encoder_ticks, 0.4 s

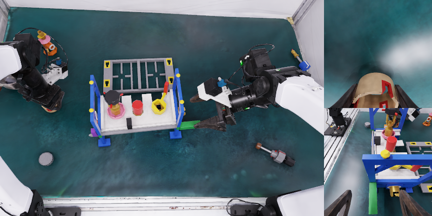R joints 12 91 58 -46 -59 -76, 259 -104 148, -7 86 -50, 100 6 -5, 75. L joints 6 112 74 -53 0 31, 345 339 25, 0 -1 -100, -42 -91 1, 51. Camera -14 21 724, 44 -5 -90, -2 -100 5
2184,3082,2713,1520,1374,1183,75,2112,3322,2893,1446,2052,2399,51

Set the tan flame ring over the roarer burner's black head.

2232,2970,2778,1538,1365,1615,83,2057,3180,2921,1498,2151,2326,10
